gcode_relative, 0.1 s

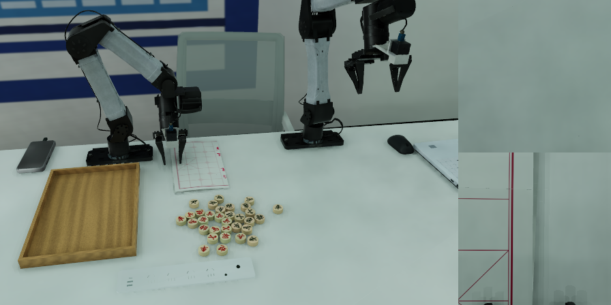R 67 -151 19, 47 0 -88, 2 -100 1, 44. L 270 355 305, 47 0 -88, 2 -100 1, 95. Camera 1149 -146 701, -84 13 -52, 15 99 0

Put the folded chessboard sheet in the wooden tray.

T1 G91 G1 X-0.6 Y1.0 Z2.5 A0.0 B0.2 C-0.1 S39.3
T2 G91 G1 X0.0 Y0.0 Z0.0 A0.0 B0.0 C0.0 S94.6
